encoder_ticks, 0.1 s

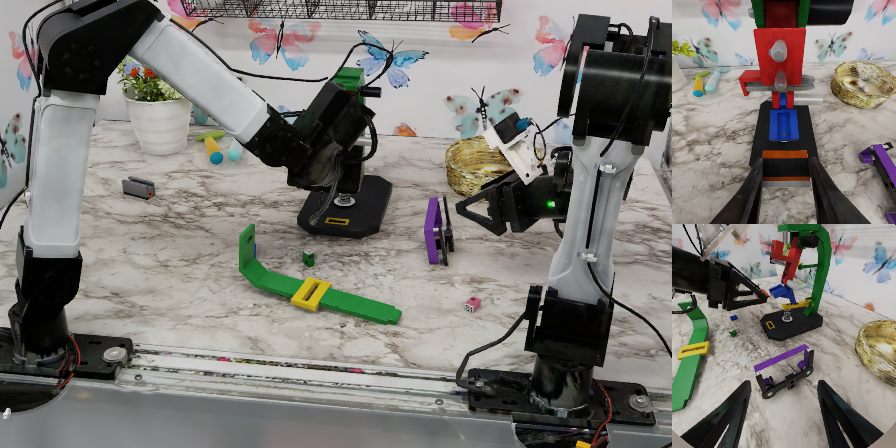R joints -13 82 27 5 -63 -45, 296 -212 108, 48 81 -33, 86 -51 -1, 68. L joints -57 106 60 6 -47 -31, 349 -4 120, 90 -5 -44, -6 -100 -2, 43. Camera -722 -154 617, 87 12 -48, 14 -99 0
1895,2982,2360,2111,1335,1539,68,1394,3250,2727,2111,1517,1695,43

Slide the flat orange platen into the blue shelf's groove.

1895,2982,2360,2111,1335,1539,68,1403,3256,2747,2097,1520,1689,32
